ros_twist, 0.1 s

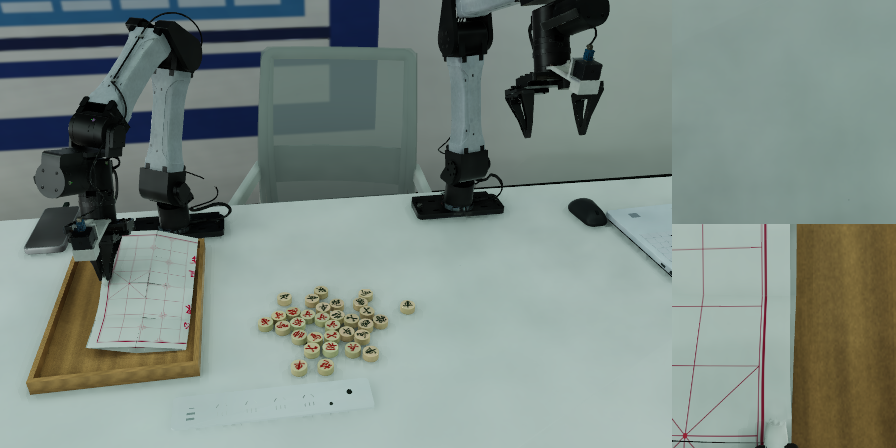R 236 -407 73, 39 -1 -92, -5 -100 -1, 9. L 270 355 305, 47 0 -88, 2 -100 1, 94. Camera 1149 -146 701, -84 13 -52, 15 99 0

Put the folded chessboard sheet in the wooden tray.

right_twist: {linear: {x: 0.006, y: -0.024, z: -0.046}, angular: {x: -0.02, y: 0.00, z: 0.03}}
right_gripper: {position: 0.000}
left_twist: {linear: {x: 0.000, y: 0.000, z: 0.000}, angular: {x: 0.00, y: 0.00, z: 0.00}}
left_gripper: {position: 0.095}
